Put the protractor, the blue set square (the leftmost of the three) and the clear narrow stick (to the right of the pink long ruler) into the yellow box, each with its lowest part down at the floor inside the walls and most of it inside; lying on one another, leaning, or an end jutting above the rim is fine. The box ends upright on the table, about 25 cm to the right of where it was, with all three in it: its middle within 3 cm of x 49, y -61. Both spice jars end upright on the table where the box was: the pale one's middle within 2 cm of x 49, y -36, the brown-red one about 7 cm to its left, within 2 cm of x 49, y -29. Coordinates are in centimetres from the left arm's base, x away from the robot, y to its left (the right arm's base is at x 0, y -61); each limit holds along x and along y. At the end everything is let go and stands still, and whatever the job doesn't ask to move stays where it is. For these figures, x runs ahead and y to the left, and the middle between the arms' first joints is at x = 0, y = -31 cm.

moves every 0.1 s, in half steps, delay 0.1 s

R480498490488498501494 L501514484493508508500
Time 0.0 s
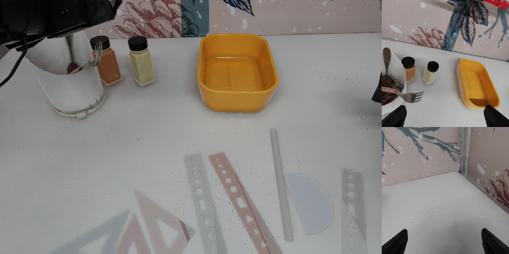C546 R594564338530520593594509468089 L465531336524537589594468488089

R459496483477494503494 L500526467485516517500
R437490473465492507489 L500540450478526524490
R429494466455492507492 L498546438473532531490
R430514458442496506489 L499550433470536533489
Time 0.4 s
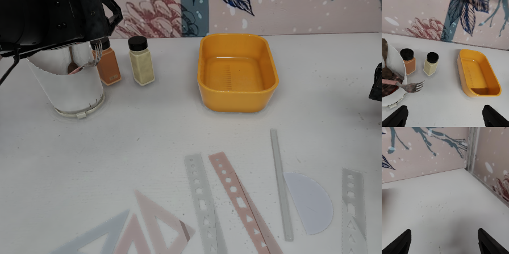C546 R586559337524526594596509473079 L465535332528546584595473483083

R433536448432496504493 L498554431469538536494
R437544440428498502488 L498550431469538536491
R439538436431498502492 L498542431471538535494
R440526435436500501488 L497536434473538533491
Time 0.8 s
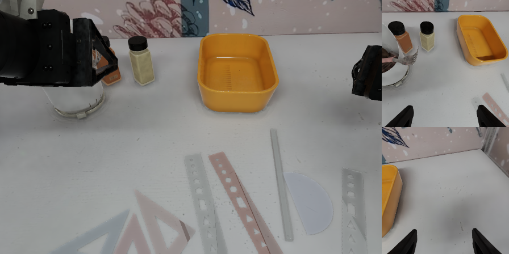C546 R569559332513553583598506480063 L465547320532566567594486469070

R442518434437500500492 L499536433473540533494
R442518436437500500488 L498538431473540533491
R442518434437498500492 L499540430470540533494
R441514432438496502489 L499542430470540533491
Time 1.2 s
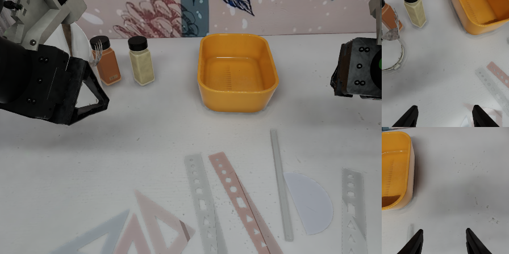C546 R558558326509572569599504483050 L464553312531579554590494457061

R438510432438496502492 L499542430470540533494
R435514431441494502489 L497542430470540533491
R433518433444494502493 L495542431470540533494
R436534433457498500500 L495540434470538533491
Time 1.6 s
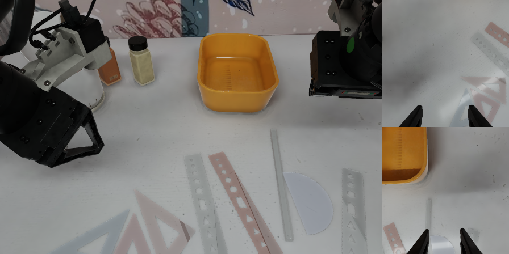C546 R544559319503589545599502488035 L464562300524592532580500439049

R437542437473500498500 L495538434471538532494
R459534453485504497500 L494522452480528523500
R482516473493506498500 L492522453480526523494
R506508488496508498500 L490526450477528525494
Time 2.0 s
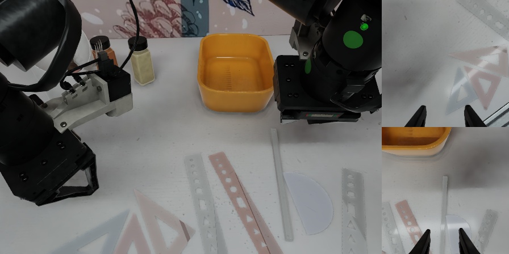C546 R534564312501593536600502491035 L464568291516597516569501428041

R510504493498506497500 L492540446471534532491
R512504493496504495500 L491542449471534532494
R511504492496502495500 L489528463478526524500
R511504492496502495500 L489524478488516514500
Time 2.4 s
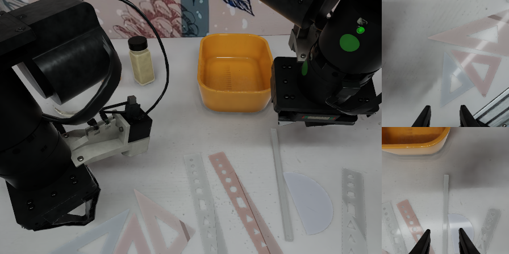C546 R534564312501593536599503489035 L464575284505600501558498419033

R511504492496502495500 L489522486496508508500
R511504492496502495500 L490526487498506507500
R512504493496502495500 L489528486498504507500
R511504492496502495500 L491524492498504507500
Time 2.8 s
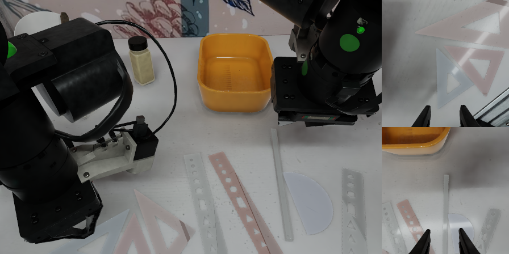C546 R534564312501593535599503489035 L464578282502600499555498417033

R510504493496502495500 L492524493
R508504494 L492522493
R509504496 L491524492
R509504496 L491520492
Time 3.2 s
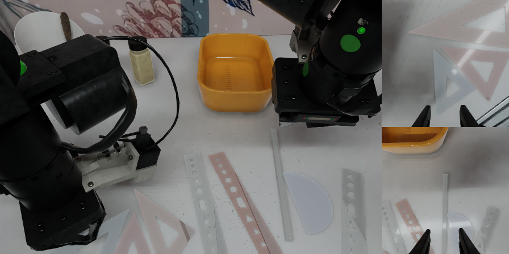C546 R535564311502594535599502489035 L464581282502600499554498416033

R506502495 L492514493
R506502495 L491508494
R506502495 L491506494
R508502497 L490504493
